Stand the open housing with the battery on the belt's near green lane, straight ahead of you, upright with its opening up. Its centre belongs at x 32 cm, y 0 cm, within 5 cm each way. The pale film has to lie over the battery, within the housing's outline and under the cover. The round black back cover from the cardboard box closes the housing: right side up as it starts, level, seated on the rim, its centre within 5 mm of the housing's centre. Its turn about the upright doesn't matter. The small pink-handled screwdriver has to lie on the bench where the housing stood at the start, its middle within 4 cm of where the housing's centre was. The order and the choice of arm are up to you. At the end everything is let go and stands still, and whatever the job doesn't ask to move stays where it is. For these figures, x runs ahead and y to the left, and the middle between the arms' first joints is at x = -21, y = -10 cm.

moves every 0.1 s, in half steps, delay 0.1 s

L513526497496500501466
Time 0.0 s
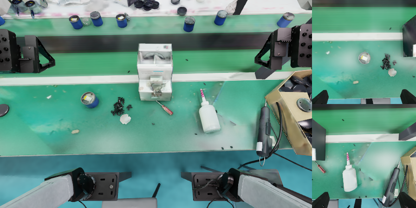C566 R572565304499588547600502500095 L435566303502588547600498501095

L528550494493502501466
L546588487483504501483
L557602486478504502500
L563618487472502504500
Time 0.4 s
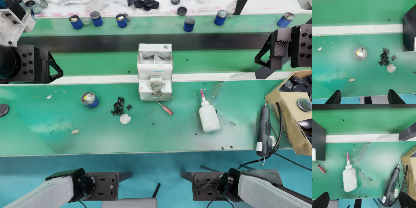C566 R572565304499588547600502500095 L442579301504593537600497496062

L566626487468502505500
L566632487464500505500
L564636488462500507500
L564634488465498507500
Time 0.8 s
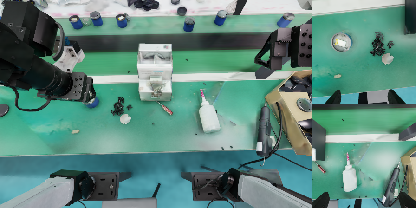C566 R572565304499588547600502500095 L454602297504599516599498490062

L566630487468498507500
L563614489478496504500
L559602492485496504500
L552582492494494502500
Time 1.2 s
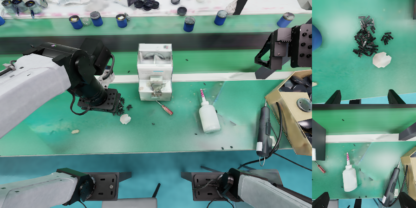C566 R572565304499588547600502500095 L465622295501600500599499487062

L548568493498492501500
L538550493500492500500
L529538495500492500500
L516522495498494501500
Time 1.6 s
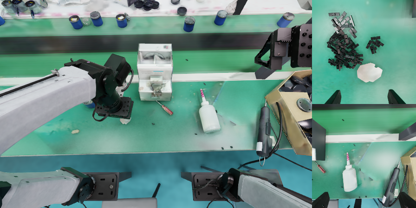C566 R572565304499588547600502500095 L472631294501600500599499488062

L508514494498494501500
L500508490497496502500
L497508487495498504500
L496506485492498503500
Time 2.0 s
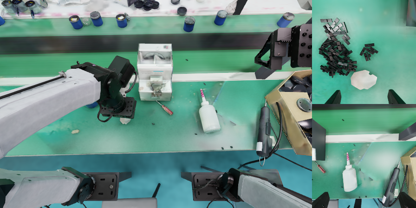C566 R572565304499588547600502500095 L474632296502600502599498490062

L495506484492498503500
L493506485492498503500
L493504485494500505500
L496502488495500504500
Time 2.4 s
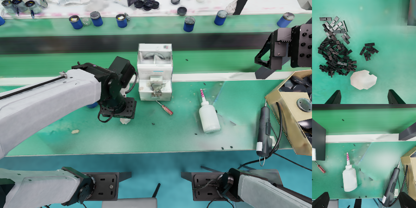C566 R572565304499588547600502500095 L474633295502600501600498491062

L495502491
L495500496
L496500498
hold
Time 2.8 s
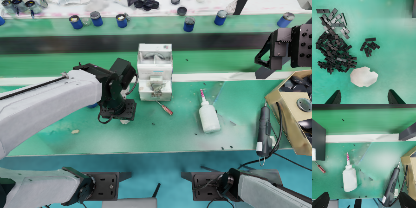C566 R572565304499588547600502500095 L473633293501600499600499490062

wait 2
L500510500
L500522497
L500532497
L504536502
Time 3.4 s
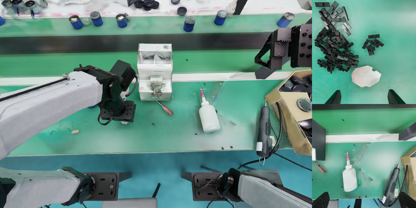C566 R572565304499588547600502500095 L472635292500600498600500490062

L507528509
L509520515505500496500
L511512517506500495500
L509510515505500496500
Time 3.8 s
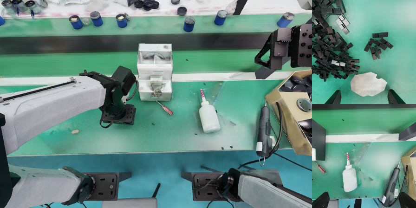C566 R572565304499588547600502500095 L472639291499600497600500491062

L507506512505500496500
L507504509
L507504509
L507504509
L507504509
L506504508
L505504506
L505504506
L505504506503500498473
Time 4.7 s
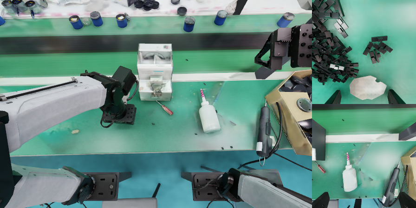C566 R572565304499588547600502500095 L472640291499600497600500491062

L505504506503500498473
L502504503502500499486
L503504500502500499494
L503504500502500499494
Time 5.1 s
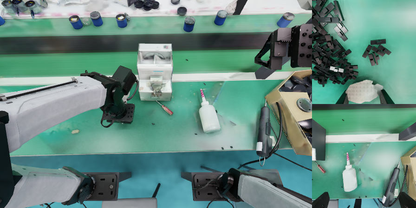C566 R572565304499588547600502500095 L472640292500600498600500491041

L503504500502500499495
L503504500502500499505
L503504500
L503504500
L503504500
L503504500
L503504500
L503504500
L503504500
L501474502
L498444504
L481414518502478499500
L462388529503456498500
L439404535502436499500
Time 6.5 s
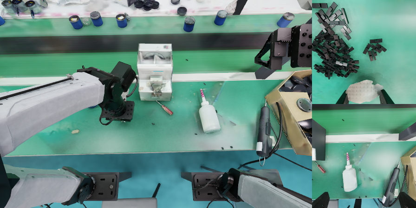C566 R572565304499588547600502500095 L471632296501600501600499498041

L424430526497426500500
L421458518493422501500
L425470520493420501500
L423476532494420499500
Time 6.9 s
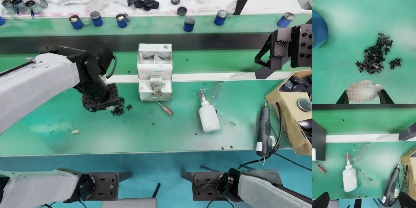C566 R572565304499588547600502500095 L459624302501600501593499537041

L418482538496422498500
L421484538497436500500
L427486536499452498500
L447488526499472498500
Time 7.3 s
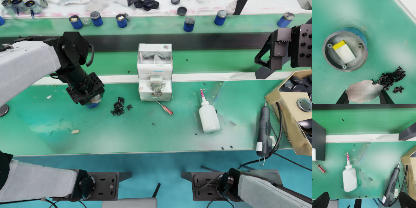C566 R572565304499588547600502500095 L447624309500600501576499565041

L458488520499486498500
L477488510
L490486503
L497486500
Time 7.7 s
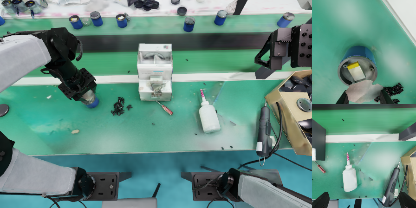C566 R572565304499588547600502500095 L441624313500600501569499573041

L499484498
L499484498
L499486498
L499488498
L500492497
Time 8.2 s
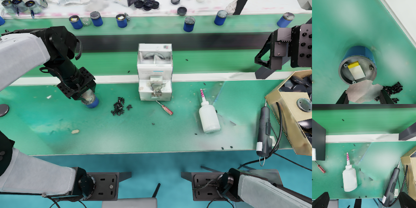C566 R572565304499588547600502500095 L441623313500600500569499572041

L500494497
hold
hold
hold
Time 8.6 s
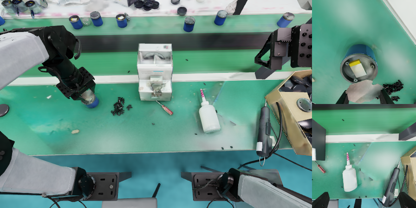C566 R572565304499588547600502500095 L441623312501600499569500572041

hold
L493508501
L486518498
L485528497
L489536496
L495532496
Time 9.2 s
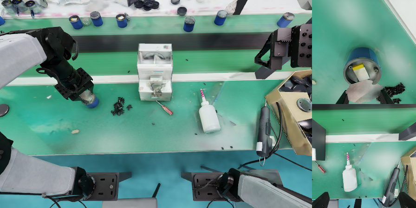C566 R572565304499588547600502500095 L438625312501600500569500573041

L497526502
L498524501
L499524498
L499522496
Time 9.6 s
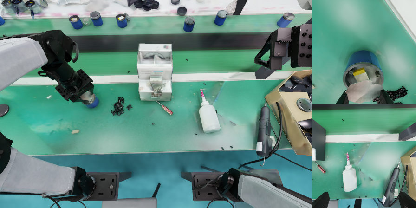C566 R572565304499588547600502500095 L438626312501600501569499572041

L500520497
L500518497
L500518497
L499518496
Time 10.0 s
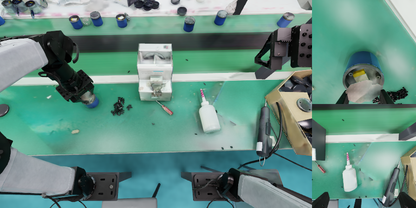C566 R572565304499588547600502500095 L438626312501600501569498572041

L499516496
L500510497
L500504500
hold
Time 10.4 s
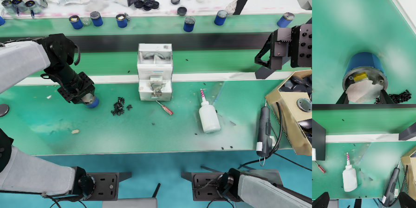C566 R572565304499588547600502500095 L438628312501600500569499572041

hold
hold
hold
L499500498498500501536
L499500498498500501536
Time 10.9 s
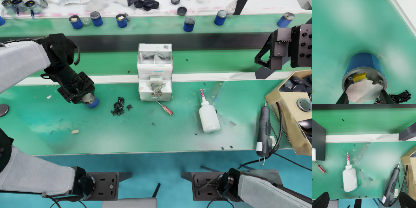C566 R572565304499588547600502500095 L438628312501600501569499572055

L500500500498500501521
hold
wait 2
L498504501506500508500
L495510504514500515500
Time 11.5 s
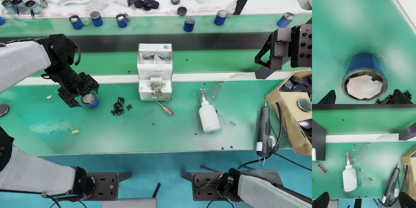C566 R572565304499588547600502500095 L438629312501600500569499572075

L492514503522500521500
L493506511528500526500
L491498525535498526500
L487498533536496527500
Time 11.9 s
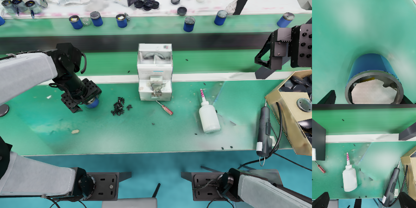C566 R572565304499588547600502500095 L438633309491599505570502571075

L488496530529496521500
L491490527524496514500
L492484526519496508500
L493482521515496506500
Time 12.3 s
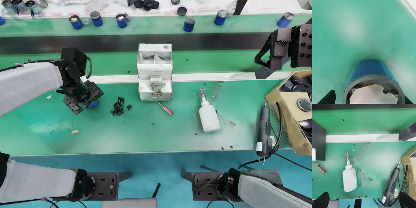C566 R572565304499588547600502500095 L437635310484598512570503572075

L497484515511498504500
L497484512511498504500
L500488510510498503500
L499492506506500501500
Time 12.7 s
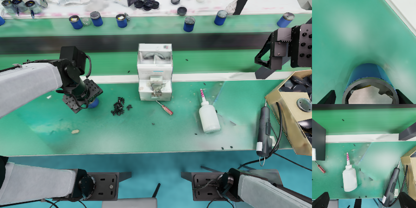C566 R572565304499588547600502500095 L436633312482597516569500572075

hold
hold
hold
L503502500500500500475
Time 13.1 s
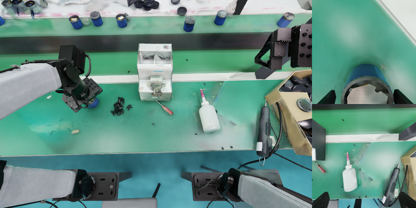C566 R572565304499588547600502500095 L436633312482597517569500572075

L504502502500500500475
L502476503500500500486
L503450500497500500493
L522432538500512500493
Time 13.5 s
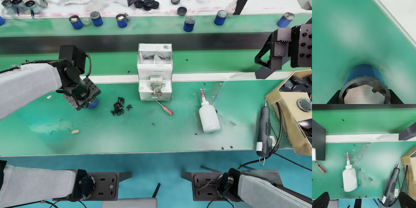C566 R572565304499588547600502500095 L437632312482597516569500572058

L543420575502524499493
L561444602502548499490
L567482603496566501490
L566510588488580501490
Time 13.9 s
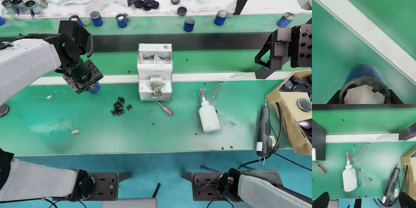C566 R572565304499588547600502500095 L443621326484596524578497563058

L566514585490588500490
L569504593493592498490
L573498600498594497490
L579500608498590497490
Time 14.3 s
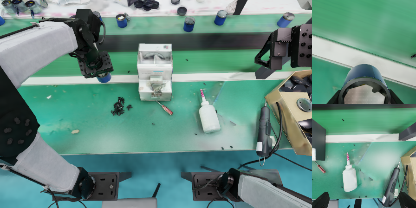C566 R572565304499588547600502500095 L452623342493597525597501523058

L583504610498588497490
L576522595495564496490
L566538575495542496490
L547554537492524496490
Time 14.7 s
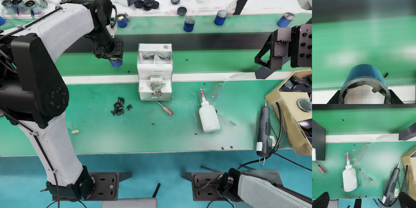C566 R572565304499588547600502500095 L461624359500596527600502493058

L529558515494514495490
L518546504495508494490
L513532507498506494490
L513528510501506494490
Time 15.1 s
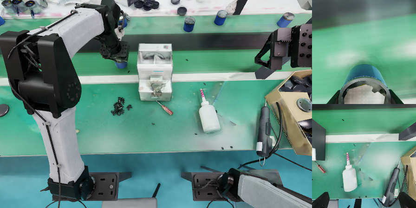C566 R572565304499588547600502500095 L464630361501597524599502487058

L512530509501506494490
L512528506501506494490
L512522506501506494490
L512516509501504494490
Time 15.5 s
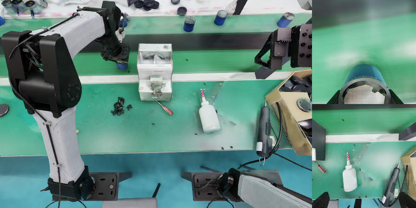C566 R572565304499588547600502500095 L464633361501597524599502487058

L513512510501504494490
L512512509501504494490
L512512509501504494490
L512510509499504496490
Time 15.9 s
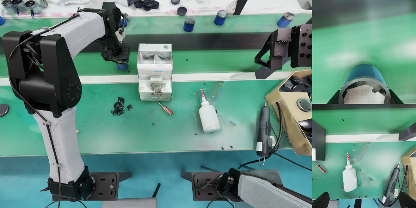C566 R572565304499588547600502500095 L465634361502597524599501486058

L509508505
L506500505
L505498504
L504496502
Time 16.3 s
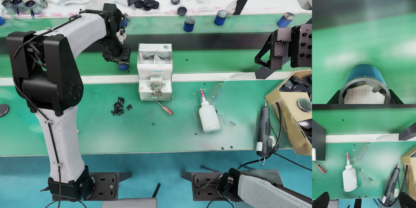C566 R572565304499588547600502500095 L465635361503597523599500485058

L502496503
L500496500
hold
hold
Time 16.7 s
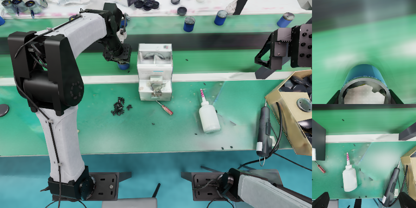C566 R572565304499588547600502500095 L466635362504597524599500485058

hold
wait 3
R500500500500500500481 L499498498500500500519
R500500500500500500481 L499498498500500500519
R500500500500500500490 L499498498500500500513
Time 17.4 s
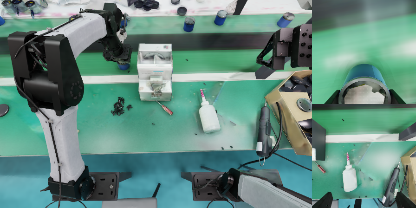C566 R572565304499588547600502500077 L466635362504597524599500485075

hold
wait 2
R524518499502508499500 L496470488
R547534499503516500500 L492440476
R584562498507534499500 L485404438504490499500
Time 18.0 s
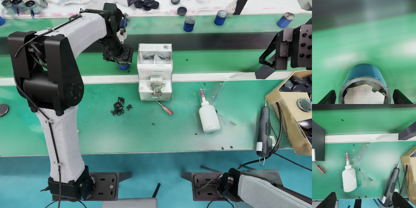C566 R575568304500589546600502495076 L466634361504597522599500485075

R604570500513546497500 L478376406512480499500
R616572506518556494500 L474382368519458498500
R622566514523566490500 L475402360527438499500
R626562519525572486500 L482440362530424502500
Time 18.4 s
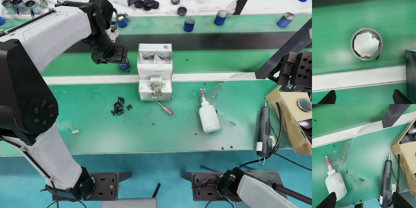C566 R591583301512589545595503469076 L463616340501596528600499497075

R629558516525576483500 L486464374534416504500
R632554514524580482500 L505476382535408509500
R638554512524584479500 L518480383537404512500
R645564511520582480500 L554490390535406513500
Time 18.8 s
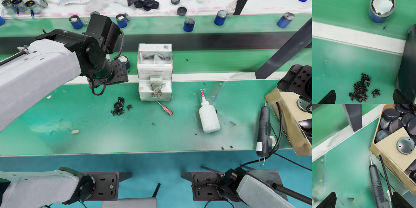C566 R609596301533584542577501436076 L468610318487591540595501530075

R649574506517582479500 L570502388531408517500
R643566505514572479500 L586516398521426514500
R634556503514560479500 L594520412517442512500
R615540502514542482500 L601524432515458509500
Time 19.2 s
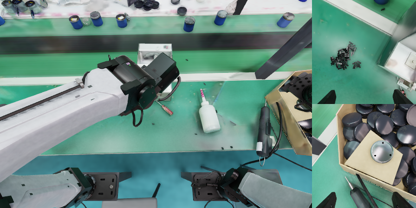C566 R628610302550582529551499414076 L490613301473587542584500554075

R598534500511526484500 L608526444513468507500
R573526499509514488500 L599540474509474508500
R556522500505508491500 L586550497507478509500
R534512501504504492500 L557552521506482511500
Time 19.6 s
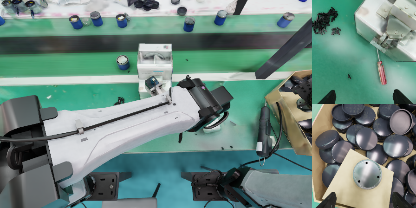C566 R640616301557578526541500409076 L513619294471586542580497561075

R520506502 L539550533506486511500
R508504501 L517538532504490512500
R506506498 L508530529504494512500
R505508496 L492518522504496512500
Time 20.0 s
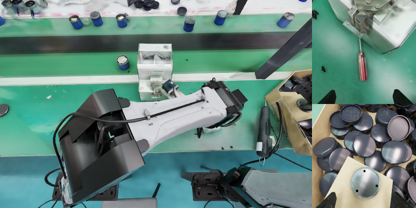C566 R642615302559576527540501408076 L522626298469586542577497564075

R504510495 L481510515504496512500
R504508495 L477506513504496512500
R502506496 L479504512504496512500
R503504498 L479504512504496512500
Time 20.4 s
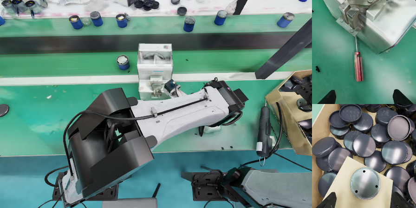C566 R642616302559576527541501409076 L523627299469586541577497564075

L479506512504496512500
L479506509503496510500
L482504503502498509500
L488500501
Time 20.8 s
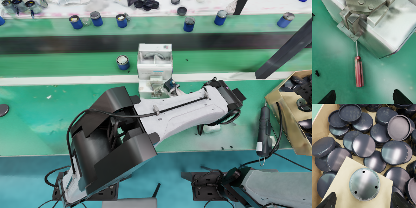C566 R643617302559576527541500409076 L521627300466584542576498565075

L493500498
L496502498
L498502497
hold
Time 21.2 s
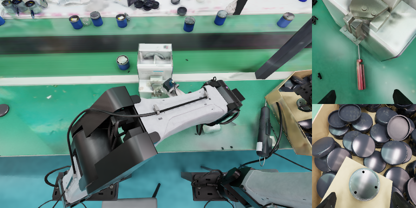C566 R643617302559576526540500409076 L520627301464583543576499565075

hold
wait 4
R508514504 L493518501498502501461
R516528508 L488532504499504498461
R520538510 L487544510499506498479
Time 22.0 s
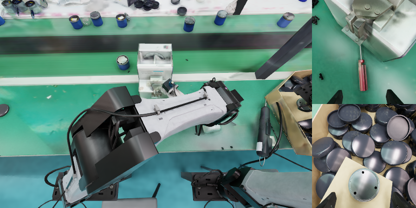C566 R644619302559577525540500408076 L518630300462582542576502565038

R519540511 L495542516502506493500
R513524510 L509532521504506489500
R510512510 L515528519504506489500
R507504509505498496500 L518518519505504491500
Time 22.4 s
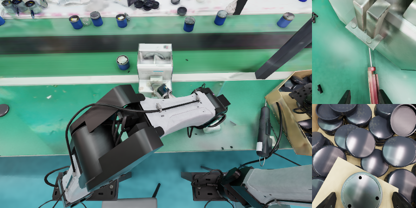C566 R645625302558578524539499408076 L515636300461582541577504564037

R505502509 L513516513504504492500
R503502508 L511510511502504493500
R501502507 L510506510
R501500507 L512502509
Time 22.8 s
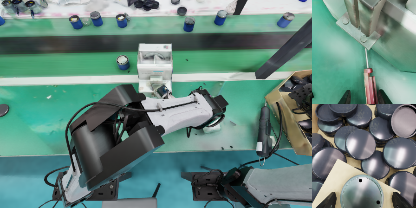C566 R646626302559577525539499408076 L515639301463583542577502563037

R499500506 L512500509
R499500506 L509500508
R498500504 L508500507
R498500504 L505500504
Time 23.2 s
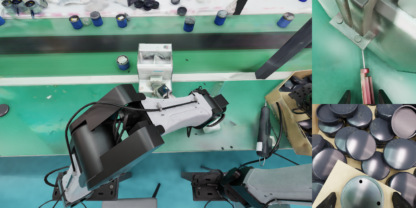C566 R646626302560576525539499408076 L516639302465583543578500563037

R498500504 L504498502
R498500504
R498500504
hold
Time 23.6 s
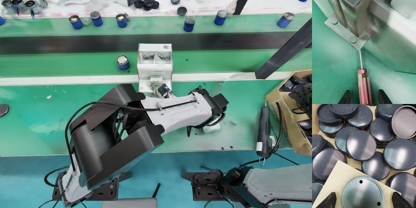C566 R646626303560576525540500408076 L516639302466583544578500562037

R500500503501498502472 L500498500500498500470
R500500503500498500472 L500498500500498500470
R500500500500500500486 L500498500500498500486
R500498500500500500492 L499500498498498501494
